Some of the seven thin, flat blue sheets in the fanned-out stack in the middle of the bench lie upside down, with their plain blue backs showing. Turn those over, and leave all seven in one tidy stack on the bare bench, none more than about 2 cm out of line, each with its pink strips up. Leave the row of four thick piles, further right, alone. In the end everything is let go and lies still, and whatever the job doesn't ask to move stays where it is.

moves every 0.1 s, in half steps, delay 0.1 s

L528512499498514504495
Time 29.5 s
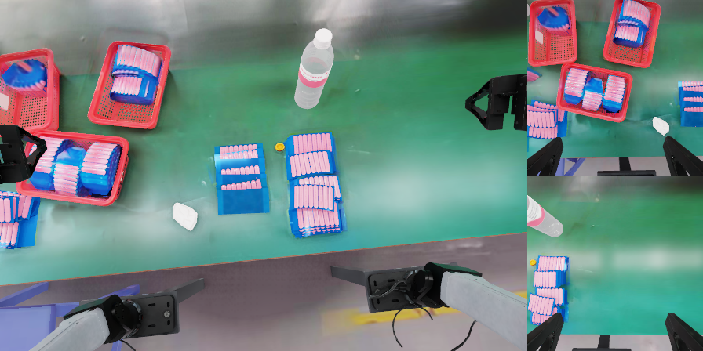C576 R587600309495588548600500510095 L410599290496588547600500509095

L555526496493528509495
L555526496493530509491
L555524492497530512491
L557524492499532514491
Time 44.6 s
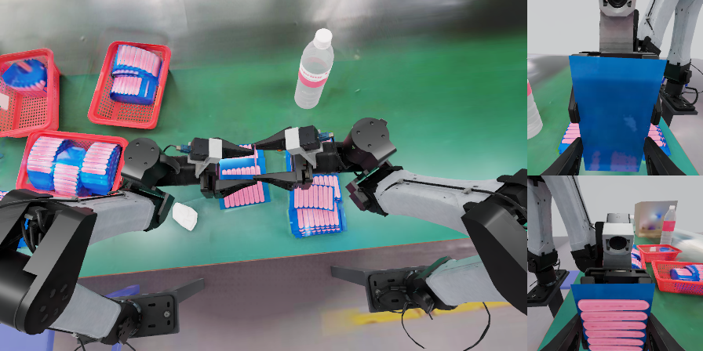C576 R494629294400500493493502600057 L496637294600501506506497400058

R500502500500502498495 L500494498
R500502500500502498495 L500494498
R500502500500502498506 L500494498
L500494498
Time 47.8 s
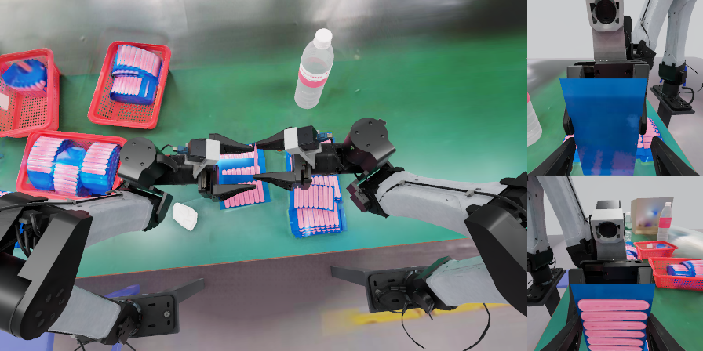C576 R494630294400503496496503600057 L495635293600500504504500400071

R523502476505492456500 L423510506494470501500
R517502472507492450500 L415510507492468501500
R508526463502492446500 L410510511492468501500
R507550454496492443500 L410508511490470501500
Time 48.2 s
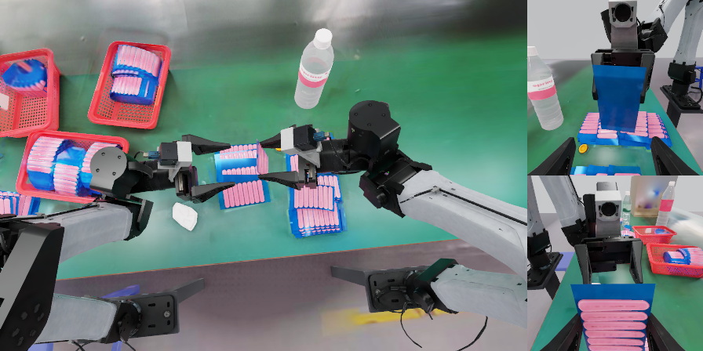C576 R497630294403526499498499600057 L481632295598499519519502402071

R501546452493492455500 L435512509490478501500
R497536451496492459500 L435514507488480501500
R491524453500494460500 L431518507484480500500
R486506462503494470500 L435520507482480500500
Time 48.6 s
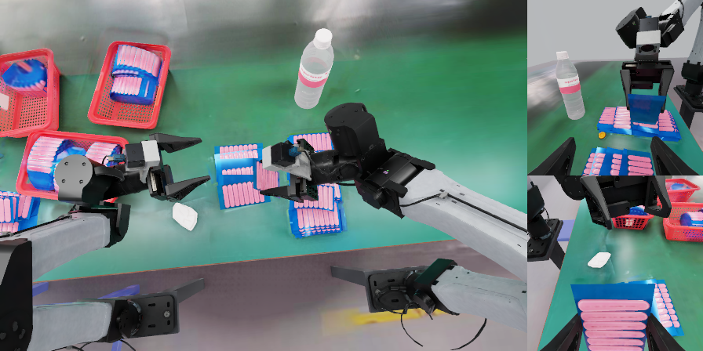C576 R497639288413548496497503600057 L471630296596499528528505404071

R482508460505496468500 L433518507482478498500
R480518458504498464500 L429518507482478498500
R480510464503498472500 L441524506480480496500
R474520463501498468500 L441520508482478496500
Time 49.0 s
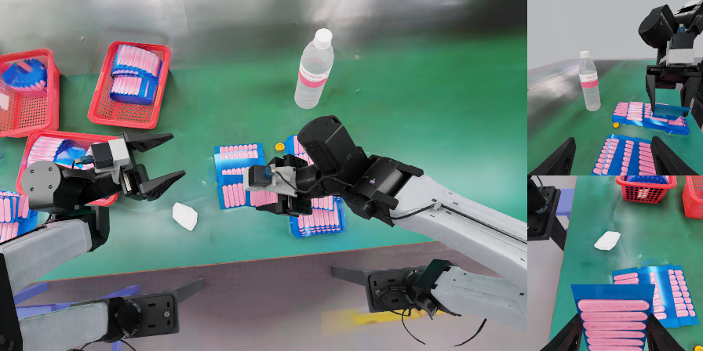C576 R495644280426567495494501600057 L457627298592499540540506408071

R472534463500500462500 L441520508481476494500
R463544452501500456500 L432516511483472494500
R461546448499502452500 L434514511483468494500
R468548456499506450500 L455520507481470492500
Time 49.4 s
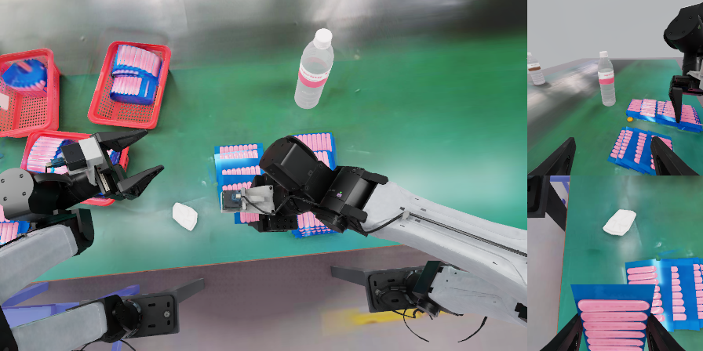C576 R490653273445583495491500600057 L448626300587499550549508413071

R472546463499508452500 L467524507479470492500
R483532474498508466500 L479530508479474492500
R490528477497508470500 L483532512479480492500
R490522481497508472500 L487534513481484492500
